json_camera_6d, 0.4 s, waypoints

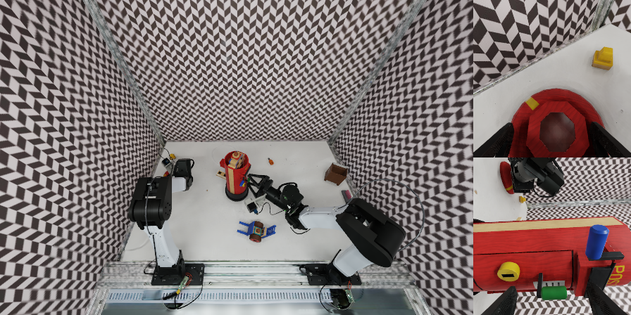R 60 102 712, -79 -47 39, -1 -63 -78, 71. L -361 93 898, -68 -7 73, 60 -62 50, 77. Camera 797, -1 -63 -78
{"right": {"position": [0.060, 0.102, 0.712], "rotation": [-0.613, 0.620, -0.490, -0.013, -0.628, -0.778], "gripper": 0.071}, "left": {"position": [-0.361, 0.093, 0.898], "rotation": [-0.415, -0.783, -0.463, 0.604, -0.618, 0.504], "gripper": 0.077}}

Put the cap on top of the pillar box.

{"right": {"position": [0.061, 0.101, 0.712], "rotation": [-0.617, 0.614, -0.493, -0.014, -0.635, -0.773], "gripper": 0.072}, "left": {"position": [-0.361, 0.087, 0.901], "rotation": [-0.415, -0.779, -0.470, 0.609, -0.622, 0.492], "gripper": 0.078}}
